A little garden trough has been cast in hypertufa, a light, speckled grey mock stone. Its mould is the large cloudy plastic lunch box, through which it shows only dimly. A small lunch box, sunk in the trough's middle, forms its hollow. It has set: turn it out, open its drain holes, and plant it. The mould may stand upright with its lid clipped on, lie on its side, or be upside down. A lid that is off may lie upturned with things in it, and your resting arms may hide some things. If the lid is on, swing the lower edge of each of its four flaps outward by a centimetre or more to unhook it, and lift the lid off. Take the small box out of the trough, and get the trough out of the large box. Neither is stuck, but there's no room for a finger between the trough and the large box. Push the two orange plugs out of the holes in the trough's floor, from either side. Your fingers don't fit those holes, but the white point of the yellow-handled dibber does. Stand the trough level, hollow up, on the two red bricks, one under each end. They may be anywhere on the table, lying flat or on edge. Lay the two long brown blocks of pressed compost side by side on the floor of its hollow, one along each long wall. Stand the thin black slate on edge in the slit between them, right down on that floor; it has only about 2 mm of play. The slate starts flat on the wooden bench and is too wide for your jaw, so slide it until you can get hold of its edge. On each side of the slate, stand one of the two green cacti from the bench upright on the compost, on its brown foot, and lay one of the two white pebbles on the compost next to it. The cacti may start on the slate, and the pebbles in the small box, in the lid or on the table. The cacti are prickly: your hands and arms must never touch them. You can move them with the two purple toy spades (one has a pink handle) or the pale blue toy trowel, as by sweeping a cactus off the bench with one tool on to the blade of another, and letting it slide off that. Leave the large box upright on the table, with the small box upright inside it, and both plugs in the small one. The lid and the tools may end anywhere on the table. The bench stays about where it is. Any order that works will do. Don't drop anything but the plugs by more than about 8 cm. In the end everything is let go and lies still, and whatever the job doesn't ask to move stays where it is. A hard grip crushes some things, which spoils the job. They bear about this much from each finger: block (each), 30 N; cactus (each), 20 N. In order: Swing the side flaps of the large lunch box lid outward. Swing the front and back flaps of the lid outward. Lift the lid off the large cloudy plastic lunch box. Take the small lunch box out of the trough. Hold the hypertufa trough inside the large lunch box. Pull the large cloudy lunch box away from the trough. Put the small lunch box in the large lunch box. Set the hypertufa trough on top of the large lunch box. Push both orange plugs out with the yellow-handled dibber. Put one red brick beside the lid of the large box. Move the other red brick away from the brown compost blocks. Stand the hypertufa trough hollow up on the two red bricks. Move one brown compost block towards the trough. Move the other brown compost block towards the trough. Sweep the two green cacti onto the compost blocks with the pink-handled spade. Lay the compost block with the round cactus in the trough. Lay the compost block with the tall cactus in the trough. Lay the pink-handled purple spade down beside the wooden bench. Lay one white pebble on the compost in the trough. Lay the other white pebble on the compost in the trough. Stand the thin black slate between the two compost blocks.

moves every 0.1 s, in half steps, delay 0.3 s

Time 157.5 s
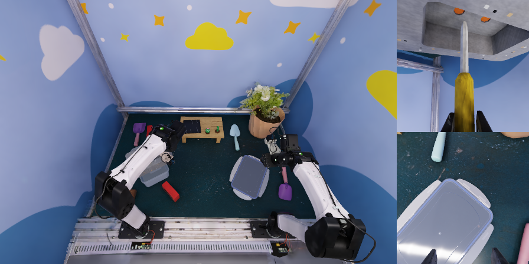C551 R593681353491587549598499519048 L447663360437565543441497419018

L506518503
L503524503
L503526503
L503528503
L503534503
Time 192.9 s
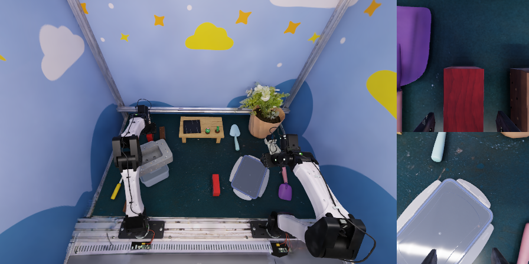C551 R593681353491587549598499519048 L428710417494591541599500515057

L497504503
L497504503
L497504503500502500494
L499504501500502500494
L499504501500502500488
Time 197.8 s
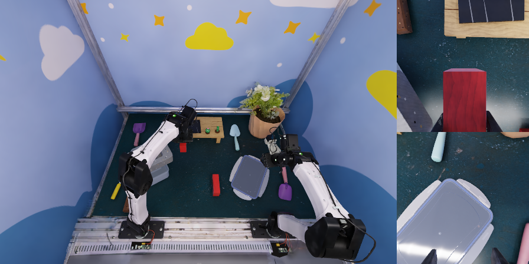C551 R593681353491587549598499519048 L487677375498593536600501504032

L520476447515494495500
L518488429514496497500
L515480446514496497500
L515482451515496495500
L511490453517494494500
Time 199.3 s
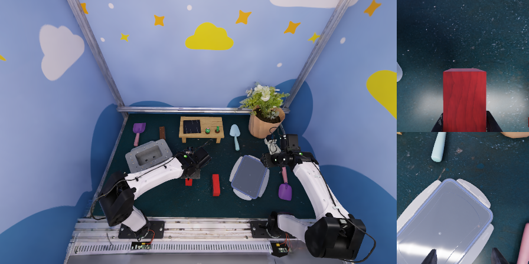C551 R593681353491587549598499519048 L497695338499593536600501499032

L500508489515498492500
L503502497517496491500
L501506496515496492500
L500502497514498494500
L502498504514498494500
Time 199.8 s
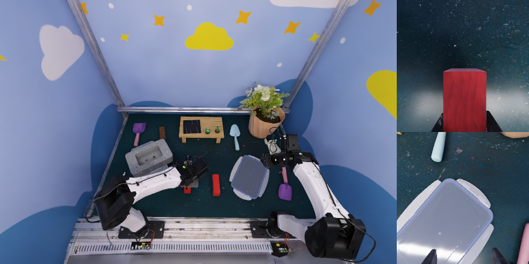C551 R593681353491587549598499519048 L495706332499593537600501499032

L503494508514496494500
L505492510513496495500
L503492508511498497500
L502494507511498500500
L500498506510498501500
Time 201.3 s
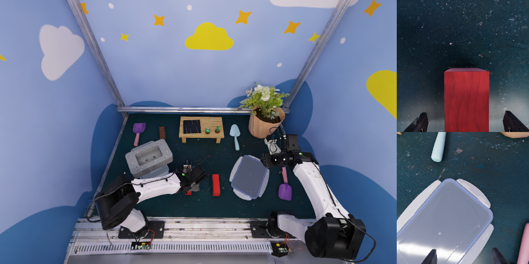C551 R593681353491587549598499519048 L495712332502591541600498500074

L494494497
L494494500
L496494502
L499494501
hold
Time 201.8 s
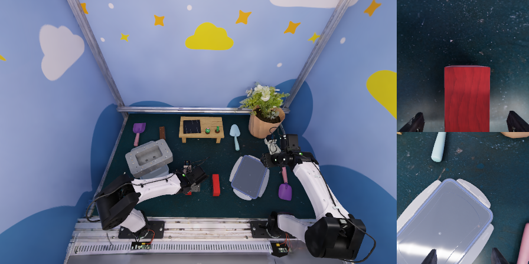C551 R593681353491587549598499519048 L495712332501591541600499500078

hold
hold
hold
L501466501
L499434501
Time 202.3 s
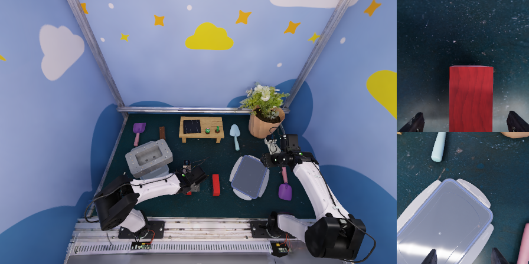C551 R593681353491587549598499519048 L494712331500591542600499500078

L497406506496514502500
L493398507492528506500
L476412502485540513494
L459428500478546518494
L449438499474550519489
L448438500474554519492
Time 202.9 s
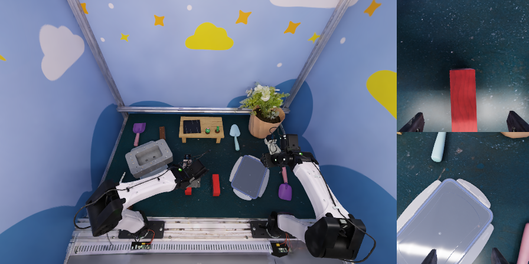C551 R593681353491587549598499519048 L494695334505590543600499492076

L443444502474556516491
L439448503475558515495
L434456503474560514493
L432460505475562512495
L432468508473562511493
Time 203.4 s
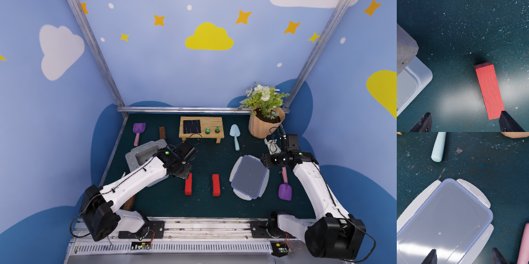C551 R593681353491587549598499519048 L482682337503595531594508468061

L434476509473562511495
L434488512472562509500
L435494513473562508500
L459498508479550502500
L468504508482546502500
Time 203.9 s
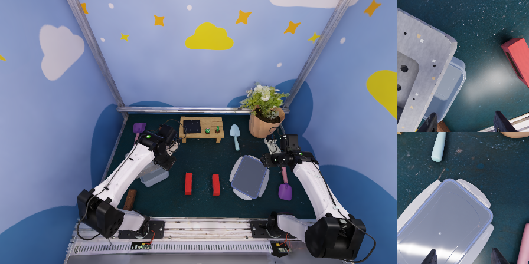C551 R593681353491587549598499519048 L465675342500598519580511441052

L472508509484542499500
L468510514484536499500
L476510513487528496500
L488514510490524496500
L495516509491520495500
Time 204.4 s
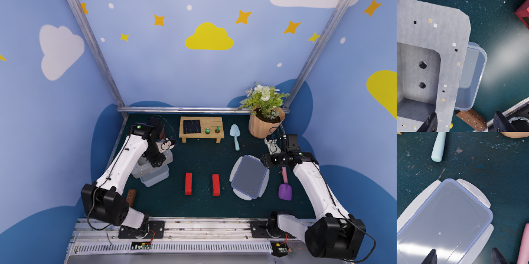C551 R593681353491587549598499519048 L454675344497600509562509422052

L495518509493516493500
L495522509493512493500
L496526510494510495500
L497530509491510495500
L497530509491508495500
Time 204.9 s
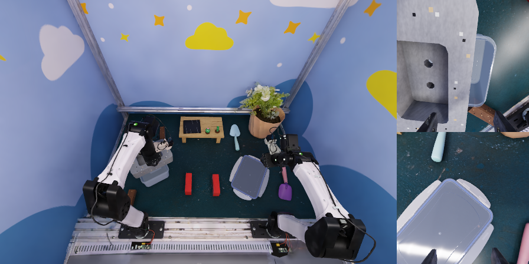C551 R593681353491587549598499519048 L451676345496600507555508417052

L497526509494506495500
L500520508494504495500
L502516507496502493500
L503514506496502493500
L503512506496500493500
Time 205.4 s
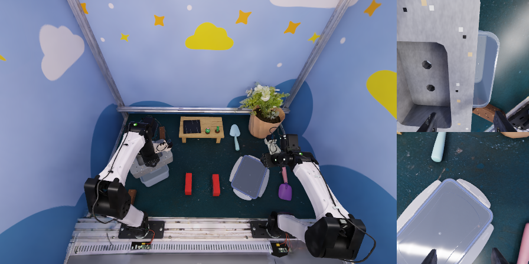C551 R593681353491587549598499519048 L450679345496600505551506414052

L503514506496500493500
L506512505497500494500
L507508504
L506504500
L504502498
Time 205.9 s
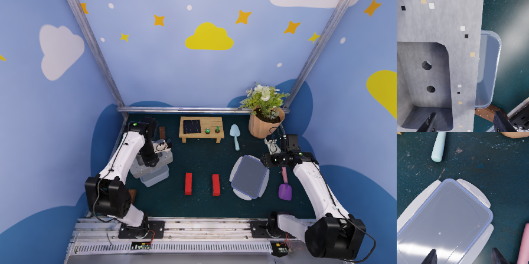C551 R593681353491587549598499519048 L449680346497600504551505414052

hold
hold
hold
hold
L499516501
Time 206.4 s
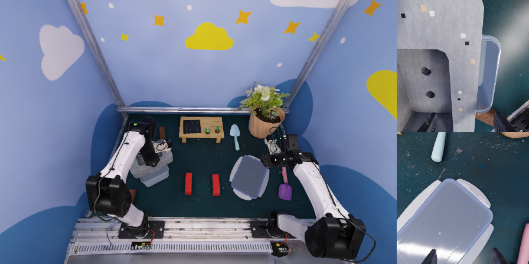C551 R593681353491587549598499519048 L450681346498600504551504414052

L497528503
L497528503
L496524507
L496520510
L497520509
L497514509
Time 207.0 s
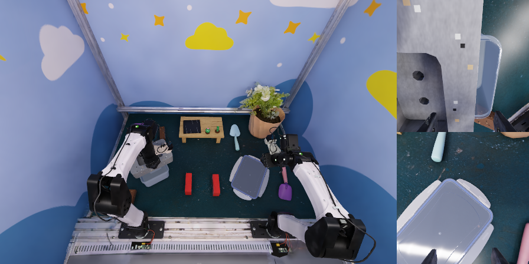C551 R593681353491587549598499519048 L450685346498600502550503414052

L497512509
L497514506
L497518506
L496514504
L497508506
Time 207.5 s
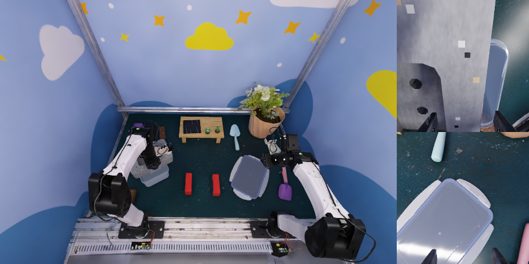C551 R593681353491587549598499519048 L450689346498600503550503414052

L497502506
L499500504
hold
L499500501499498501460
L497500500499498501460
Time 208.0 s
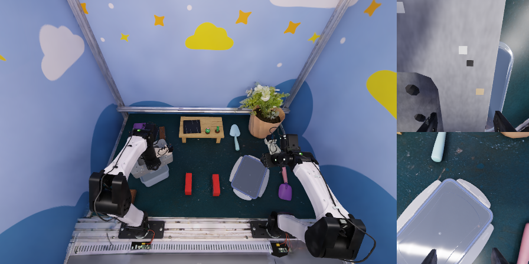C551 R593681353491587549598499519048 L450691347498600504550504414052

L497500500499498501468
L497500500499500501474
L497500500499500501474
L497500500499500501474
hold
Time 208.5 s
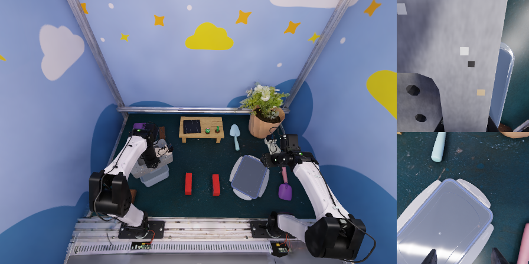C551 R593681353491587549598499519048 L450691347498600504550504414028

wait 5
L505472494
L512444490
L539438476500506500490
L563440468504514498490
L567452470508518497490
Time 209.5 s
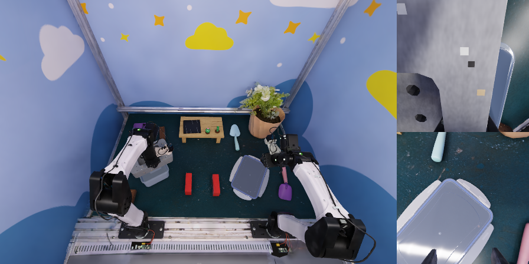C551 R593681353491587549598499519048 L450690346498600501551502414028

L571456468511518497490
L574456471515514495490
L581456469518514495490
L587460466517516494490
L585462468517516494490
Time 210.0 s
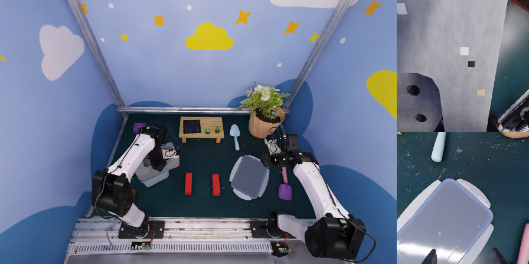C551 R593681353491587549598499519048 L461686339497600495541497409028

L584464469515514492490
L585466470517514491490
L588468473517514491490
L588474473514514491490
L591480476512514490490
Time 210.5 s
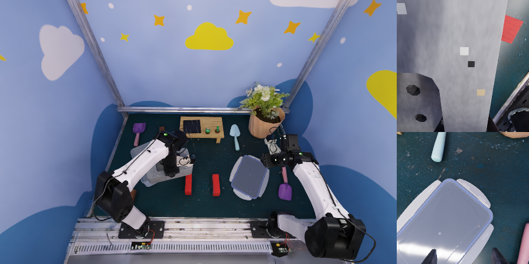C551 R593681353491587549598499519048 L478684331496600497527498404028

L591488476511512491490
L593492477511512491490
L594498479511514488490
L593500483512514487490
L584500486512512487490
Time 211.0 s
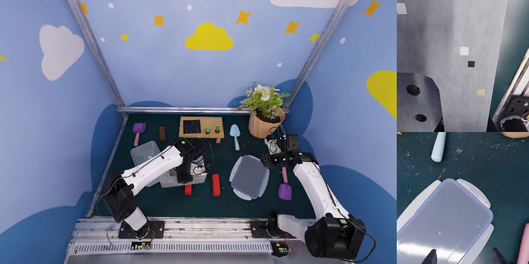C551 R593681353491587549598499519048 L493685323494600497514498401028

L572494491511510486490
L561494497512508484490
L550496500511506486490
L544496500511504486490
L541498500509504487490
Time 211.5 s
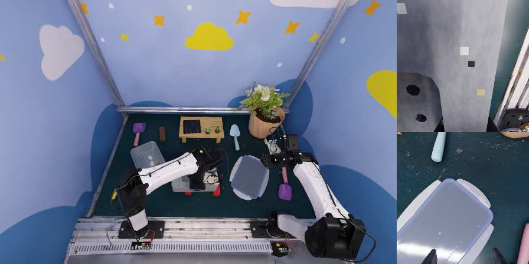C551 R593681353491587549598499519048 L505690319494600498505498400028

L537496499509504487490
L534498499508504488490
L531498496508504488490
L528500496507506490490
L527498495507504490490
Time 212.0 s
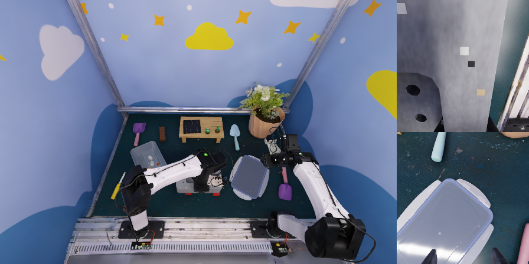C551 R593681353491587549598499519048 L509692318496600500503500400028

L523496496507504490490
L520492497508504491490
L517490497507502493490
L516488498507502493490
L514488500507502493490
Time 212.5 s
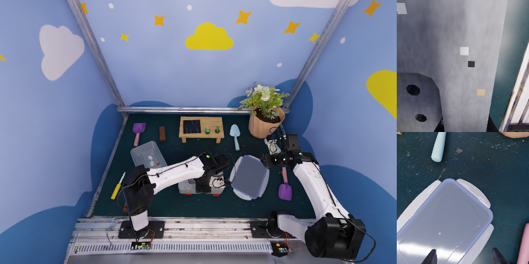C551 R593681353491587549598499519048 L511694318497600500501500400028

L516486501507502490490
L513486501505502491490
L510486501507500493490
L506486503505500494490
L501486501504500496490
